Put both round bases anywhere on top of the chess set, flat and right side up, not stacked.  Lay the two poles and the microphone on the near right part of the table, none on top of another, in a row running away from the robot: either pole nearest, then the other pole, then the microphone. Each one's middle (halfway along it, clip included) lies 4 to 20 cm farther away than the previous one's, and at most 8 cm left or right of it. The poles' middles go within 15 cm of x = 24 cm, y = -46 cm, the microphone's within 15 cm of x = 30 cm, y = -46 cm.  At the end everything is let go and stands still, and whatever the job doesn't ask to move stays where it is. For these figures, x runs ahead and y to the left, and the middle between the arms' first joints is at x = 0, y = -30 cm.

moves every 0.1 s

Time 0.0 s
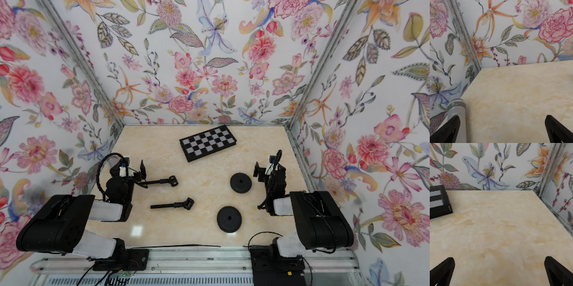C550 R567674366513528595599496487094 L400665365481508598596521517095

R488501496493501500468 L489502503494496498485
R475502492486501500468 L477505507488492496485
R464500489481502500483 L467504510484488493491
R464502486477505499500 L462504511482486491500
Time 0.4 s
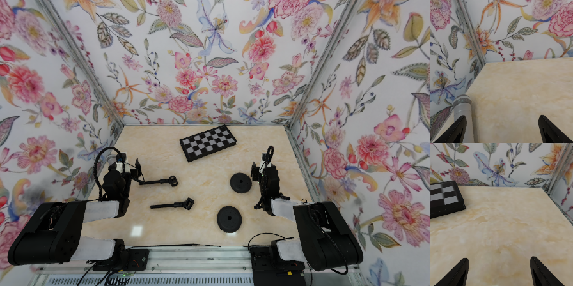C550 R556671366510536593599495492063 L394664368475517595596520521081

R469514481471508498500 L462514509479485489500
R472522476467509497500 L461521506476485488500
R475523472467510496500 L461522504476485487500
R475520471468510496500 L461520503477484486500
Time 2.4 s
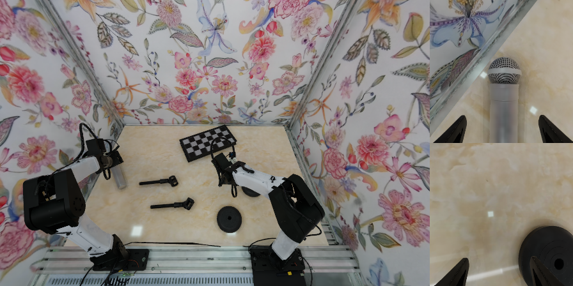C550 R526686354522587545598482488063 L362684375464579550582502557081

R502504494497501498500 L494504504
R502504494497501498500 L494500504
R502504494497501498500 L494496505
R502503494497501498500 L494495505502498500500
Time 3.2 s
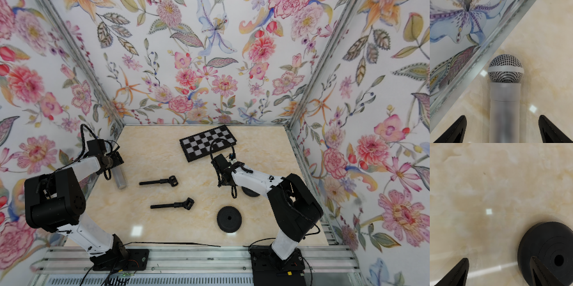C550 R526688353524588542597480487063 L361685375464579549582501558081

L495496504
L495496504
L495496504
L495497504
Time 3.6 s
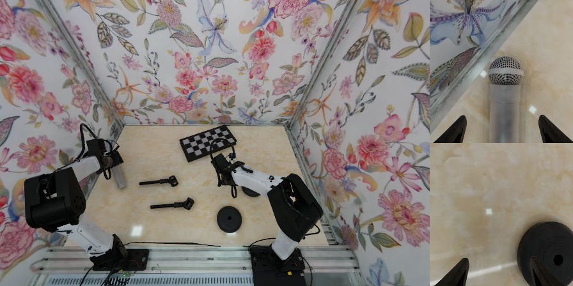C550 R526687353524588542597480487063 L361685375464579550581501558081

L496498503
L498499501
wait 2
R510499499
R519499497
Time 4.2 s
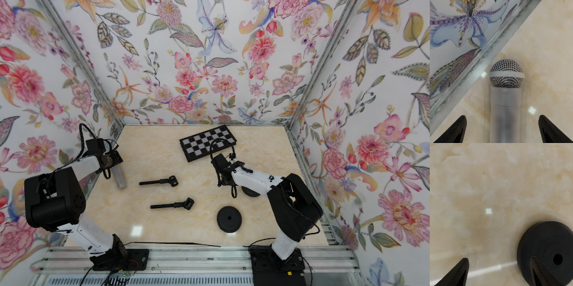C550 R527688353524588541597479487063 L360684376463579550581501559081

R519500496
R521498496
R517495498502498502500
R516495499502497502500
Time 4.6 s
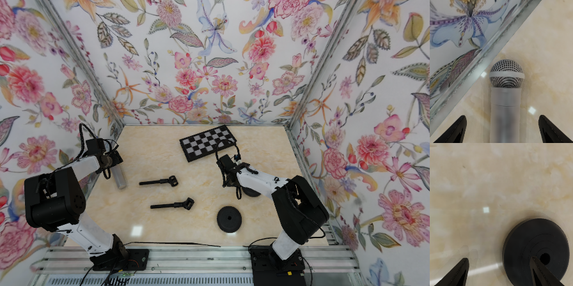C550 R533689351526588540597478486063 L360684376463579550581500559081

R515495499502497502500
R512496500502497502500
R510497499502498502500
R509497499502498502500
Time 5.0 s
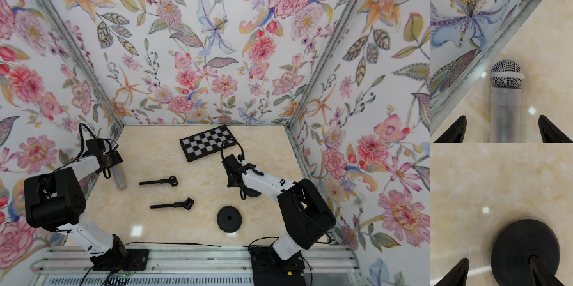C550 R537688351526588540597478486063 L360684376463579550581500559081

R509497499502498502500
R509497499502498502500
R506497499502498502500
R503497500502498502500
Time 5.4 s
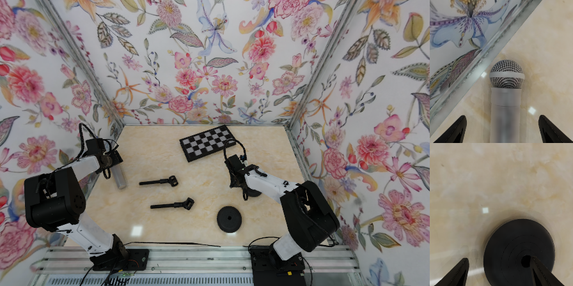C550 R539688350525588541597478486063 L360684376463579550581500559081

R501497500502498502500
R501497500502498502500
R502497500
R502497499
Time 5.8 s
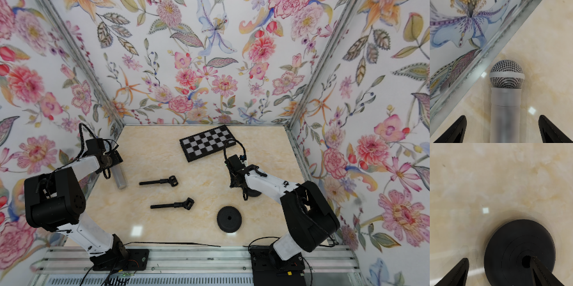C550 R539688351525588541597479487063 L360684376463579550581500559081

R502497499
R502497500
R502497500
R502497500
R502497500
R502497500
R501497500
R501497500
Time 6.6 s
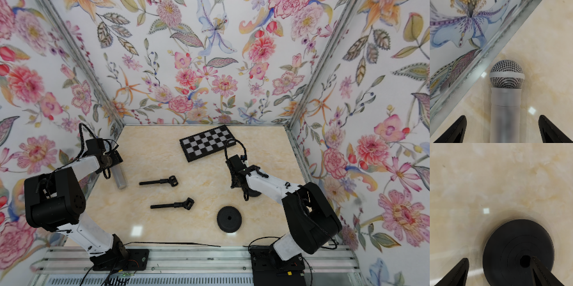C550 R539688350524588542597480487063 L360684376463579550581500559081

hold
hold
hold
hold
R502505497
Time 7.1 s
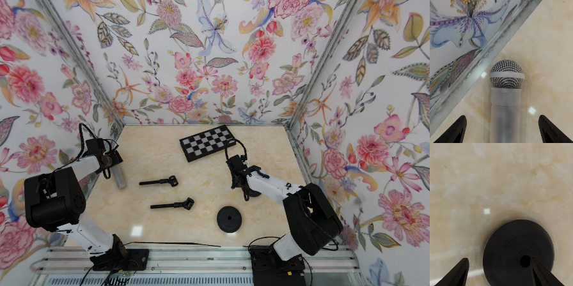C550 R539688350523588542597480488063 L360684376463579550581500559081

R502510496
R502513495
R501512497
R499510499
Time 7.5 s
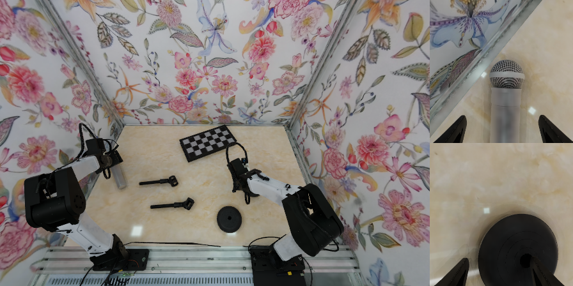C550 R540691348523588542597480488063 L360684376463579550581500559081

R499511499
R499511498
R499512497
R498510498
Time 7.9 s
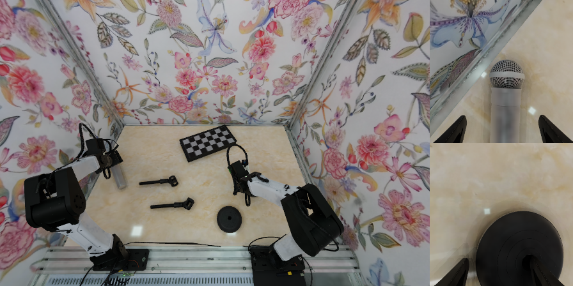C550 R541693347523587543597481488063 L360684376463579550581500559081

R498510498
R499512497
R500513496
R500512495
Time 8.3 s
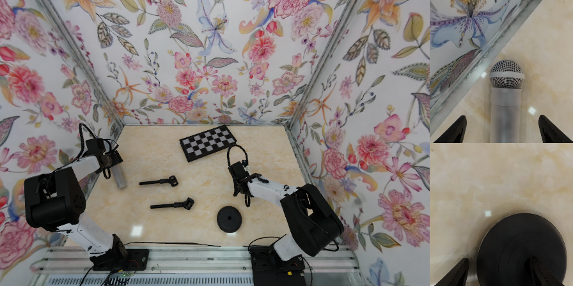C550 R541694348522586545597482487063 L360684376463579550581500559081

R500512494496500499500
R500512493496500499500
R500512493495500499500
R500512493495500499500
R500511493496500499500
R499512493496500499500
R500512493495500499500
R500512493498499498489
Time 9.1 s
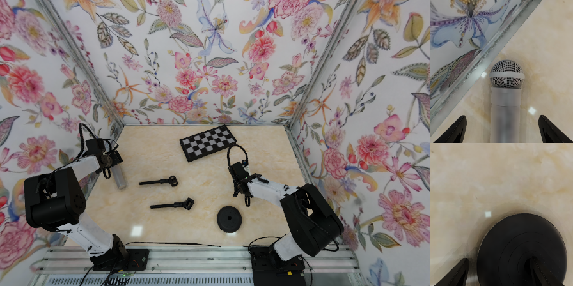C550 R541694348523586546597481486060 L360684376463579550581500559081

R500511493501499498489
R499511493503498498489
R498512492503498499491
R498512492503498499490
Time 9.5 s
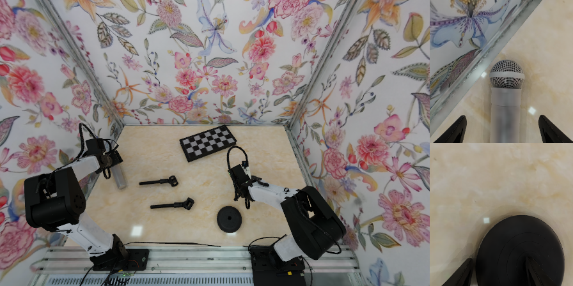C550 R541693349524582553597480486053 L360684376463579550581500559081

R498513492503498499491
R498512493502499500483
R498511494500499500483
R497508497499500501484
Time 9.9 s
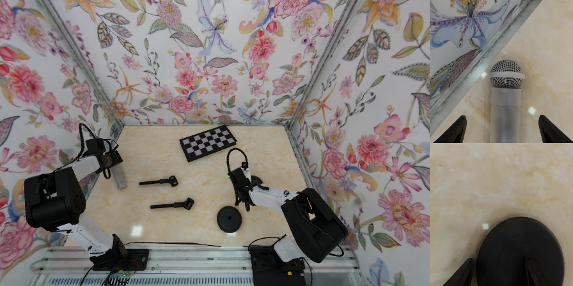C550 R541693349525578558597479486052 L360684376463579550581500559081

R497505499500501502490
R495497506504501502490
R494489513508502503490
R493473512511502504490
R494457511513502505490
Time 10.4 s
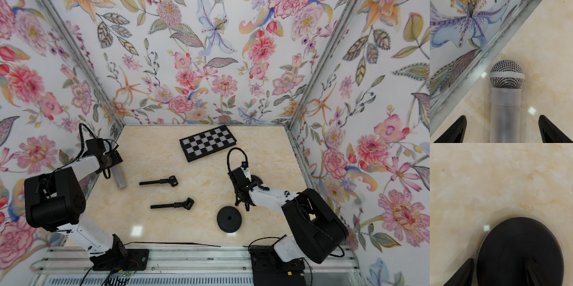C550 R541691350523577560597481486051 L360684376463579550581500559081

R492437512511499504490
R490425513508497502490
R479436520505493499490
R472455522502489497490
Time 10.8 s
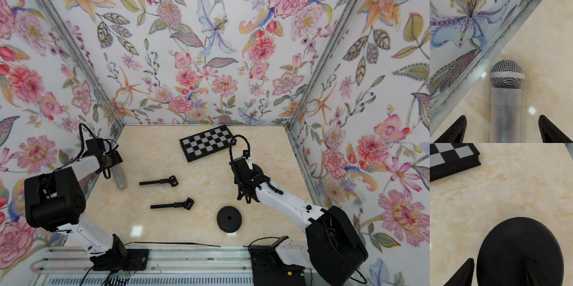C550 R537671355518571568598488487051 L360684376463579550581500559081

R467475521498487495490
R464490522496486495490
R460494527498486496490
R457494530500486497490
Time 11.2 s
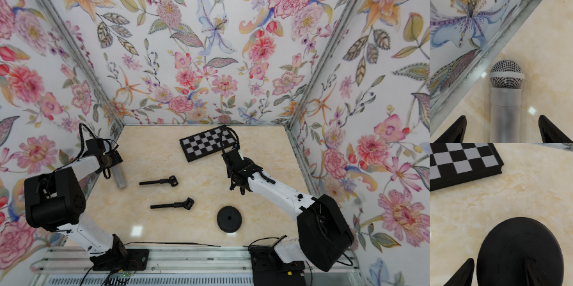C550 R527669361512574566599484501051 L360684376463579550581500559081

R466492524502489498490
R465490525503489499490
R462488528504488500490
R455488535504487500490
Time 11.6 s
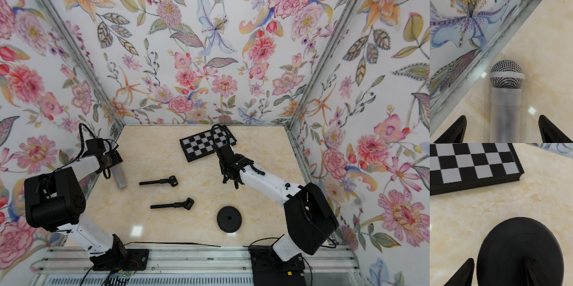C550 R519669367506575566598481512051 L360684376463579550581500559081

R462489528504489500490
R462490528505489500490
R460489529505488500490
R454489535505487500490
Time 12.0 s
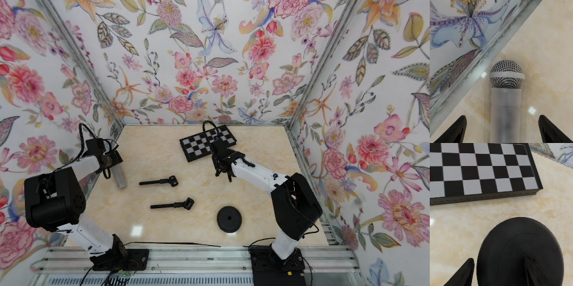C550 R509670374501576565595480522051 L360684376463579550581500559081

R461489528505489501490
R461489526504489501490
R459490527504488500490
R453489533504487500490
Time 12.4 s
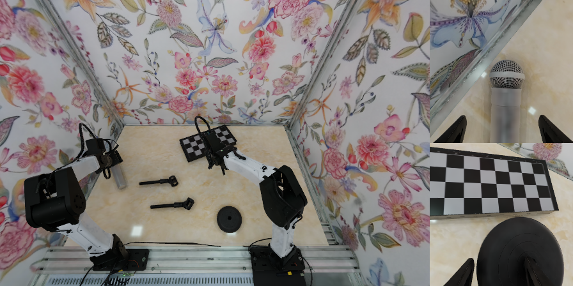C550 R499669382494575566593479532051 L360684376463579550581500559081

R462492525504489500490
R462495522503489499490
R461495523502488499490
R454493530503487499490
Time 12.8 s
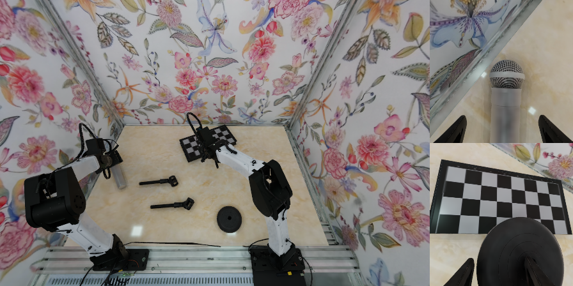C550 R490669389488575565589478541051 L360684376463579550581500559081

R462494522503489500490
R463496520503488499490
R461496521502487499490
R455495527503486499490
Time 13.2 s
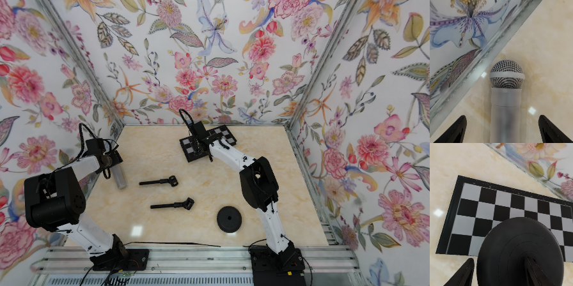C550 R480668397482575564583477550051 L360684376463579550581500559081

R462496520503489500490
R469506512502489499490
R475513508501489498490
R475515510502489499490
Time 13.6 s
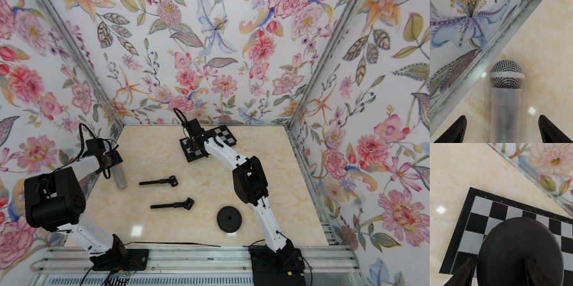C550 R473671401477575562578476558051 L360684376463579550581500559081

R477513510502491500490
R482510508502493500490
R485505507502495501490
R488502506502497501490
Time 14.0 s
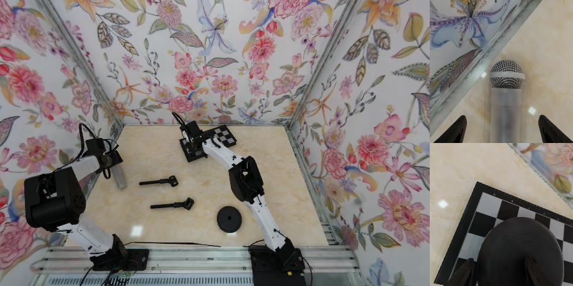C550 R471677402476577558574475563051 L360684376463579550581500559081

R489501506502498501490
R490503506
R490505505501498501490
R490506505
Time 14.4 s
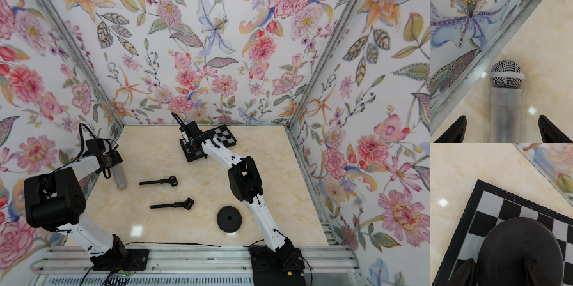C550 R471679402476578557573475564051 L360684376463579550581500559081

R490504505
R490501505
R490498506503499501490
R491497506503499502490
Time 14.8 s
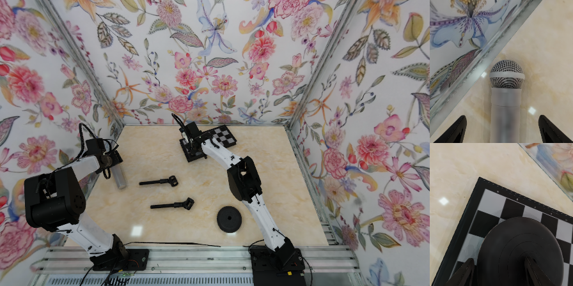C550 R470680402476579557572476564051 L360684376463579550581500559081

R492497505502499501490
R493497503
R493497503
R494498503
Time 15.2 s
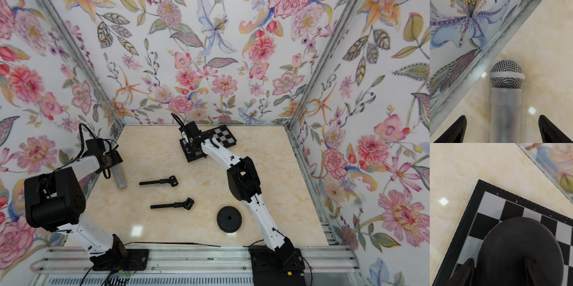C550 R470680402476579557572476565051 L360684376463579550581500559081

R494499502
R493498503
R493498503
R493498503
R494498503
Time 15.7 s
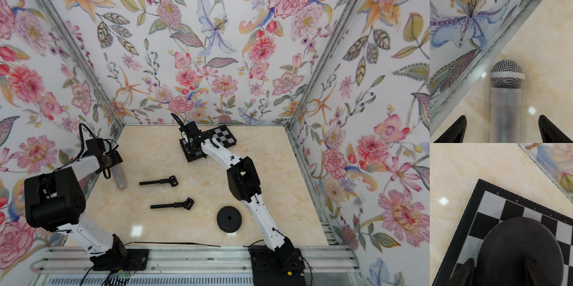C550 R470680402476579557572476565051 L360684376463579550581500559081

R494498503502499502490
R493498503502499502490
R494498503502499502490
R494498503503499501490
R494498503
R494498503
R494498503
R494498503
R494498503
R493498503502500502490
R494498503502500502490
R494498503
R493504503502500502490 L504508497500504500500
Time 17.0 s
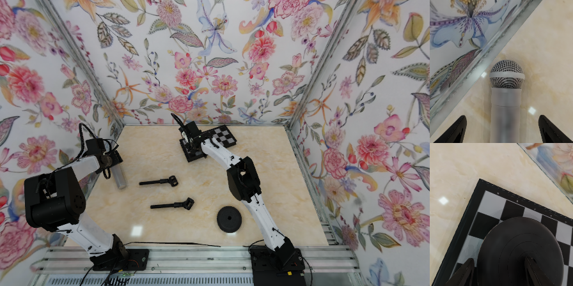C550 R470680402476579557572475565051 L360684376463579550581500559081

R492510503503500503490 L507516494500507500500
R492515504503500503490 L508527494500507499500
R492519503502500502490 L507534495500506499500
R490514504503500503490 L505531500501504499500
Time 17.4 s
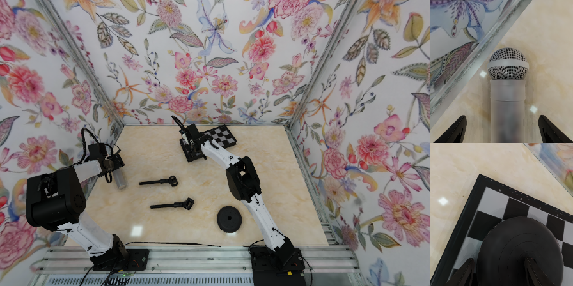C550 R469683403476578557572475565051 L361691374465579550583501556081

R490517504503500503490 L504529502502504499500
R491517502502500502490 L504522501501503499500
R494517500 L503516501502503499500
R495517497499500500514 L503512501501503499460
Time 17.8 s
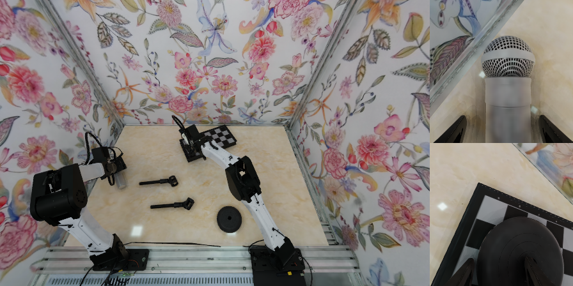C550 R468683404473575560573475564052 L361696374465578552583501556072

R496516496498500499511 L504513500501503499460
R497515496498500499508 L505514498499503499460
R497514495 L505515496499502498460
R498499494 L505514496499502498465
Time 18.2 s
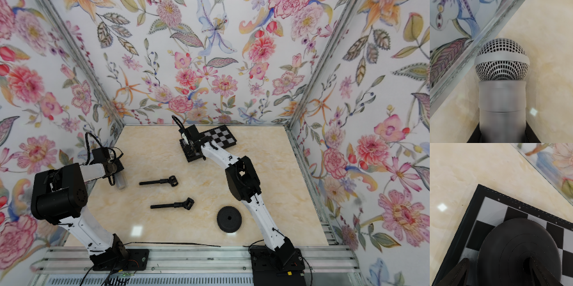C550 R468683405473575561573475564062 L361697375465577553583500555036

R499484492 L505515496498502498465
R500480492 L505515496498502498465
R506476481497500500500 L505515495498502498490
R513477469495500500500 L506515494498502498490
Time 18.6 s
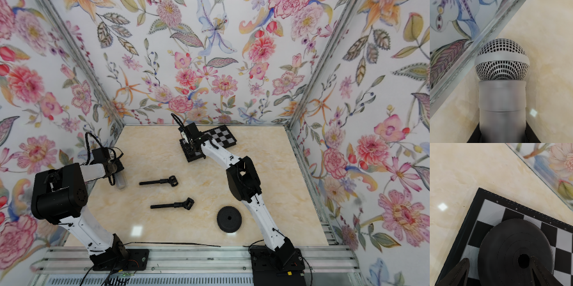C550 R468680404473575560573475564062 L361697375464577553583500555036

R519474460493500501500 L506515494498502498490
R519472459495500503500 L506504494497502498490
R518478457495501505500 L506493494497502498490
R519489455494501505500 L506483494497502498490
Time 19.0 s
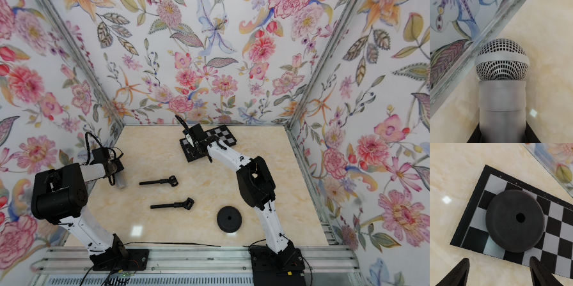C550 R477674390475579555572478565062 L361697375465577553583500555036

R511495468495501505500 L506482494497502498490
R510496469495501505500 L505468496499505498490
R511494467495501506500 L504455500501508499490
R517495458494501506500 L503442504503511500490
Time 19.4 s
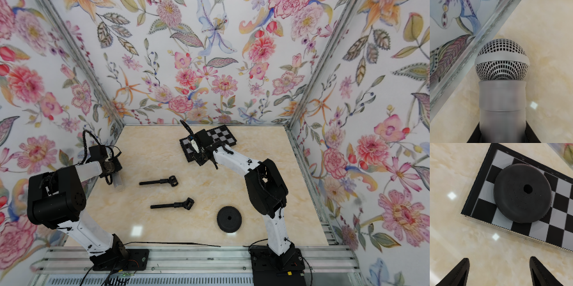C550 R483675380474582551573482566062 L361691373468580550585501553036

R511491468496501506500 L502448505504510501490
R510489470496501506500 L510453503503513500490
R511492468496501506500 L517459499501516499490
R518498458493501505500 L522456498500518498490
